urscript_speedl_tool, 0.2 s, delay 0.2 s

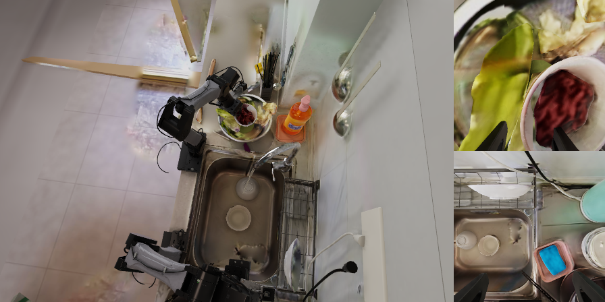R 57 901 -92, 47 88 -6, -13 0 -99, 92. L 39 1119 610, 39 92 -3, 70 -31 -64, 47. Camera 1428, 0 94 35, 100 0 0

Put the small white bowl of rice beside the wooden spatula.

speedl(in_tool([0.000, 0.000, 0.000, 0.00, 0.00, 0.00]), a=5) # right
rq_move(0) # right
speedl(in_tool([-0.001, 0.004, -0.015, -0.01, -0.01, 0.00]), a=5) # left
rq_move(255) # left
